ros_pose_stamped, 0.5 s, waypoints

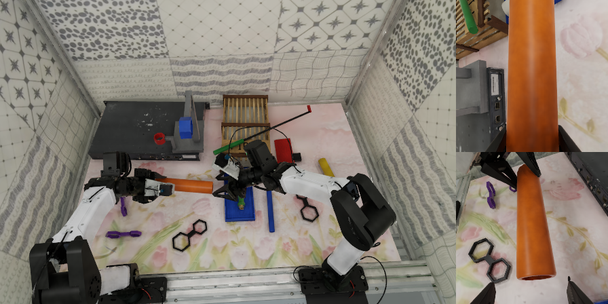R 276 32 133, 5 86 -51, 96 -18 -21, 66. L 301 218 121, 41 -56 -72, -81 13 -57, 42. Camera -138 5 928, 57 -1 -82, -5 -100 -2
right_pose: {position: {x: 0.2761, y: 0.0318, z: 0.1331}, orientation: {x: -0.700, y: -0.514, z: -0.318, w: 0.381}}
right_gripper: {position: 0.0659}
left_pose: {position: {x: 0.3006, y: 0.2180, z: 0.1211}, orientation: {x: -0.542, y: 0.751, z: -0.377, w: 0.002}}
left_gripper: {position: 0.0424}

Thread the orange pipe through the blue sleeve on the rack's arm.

right_pose: {position: {x: 0.2788, y: 0.0364, z: 0.1337}, orientation: {x: -0.677, y: -0.524, z: -0.333, w: 0.395}}
right_gripper: {position: 0.0672}
left_pose: {position: {x: 0.3003, y: 0.2175, z: 0.1221}, orientation: {x: -0.544, y: 0.750, z: -0.375, w: 0.004}}
left_gripper: {position: 0.0000}
